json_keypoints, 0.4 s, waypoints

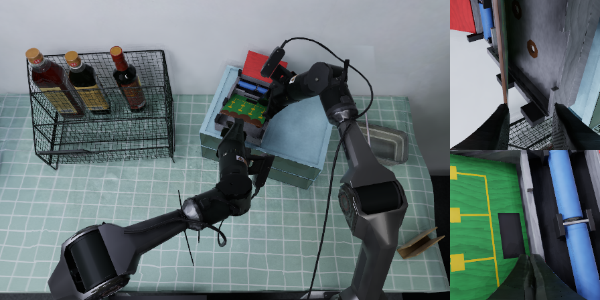R 490 -108 200, 29 47 -83, 86 -51 2, 0. L 377 -20 239, 87 4 -49, -49 20 -85, 26. Camera -1 1 937, 43 -1 -90, 0 -100 1
{"right": {"points": [454.6, -163.9, 300.1, 481.1, -102.8, 199.8, 498.3, -113.0, 200.1]}, "left": {"points": [273.2, -24.6, 298.1, 366.3, -15.2, 219.6, 388.6, -24.5, 258.2]}}

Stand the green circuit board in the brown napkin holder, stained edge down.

{"right": {"points": [458.4, -170.5, 299.1, 486.9, -110.6, 198.6, 503.8, -121.2, 199.1]}, "left": {"points": [268.4, -43.2, 305.3, 365.2, -44.1, 230.8, 385.3, -52.3, 271.1]}}
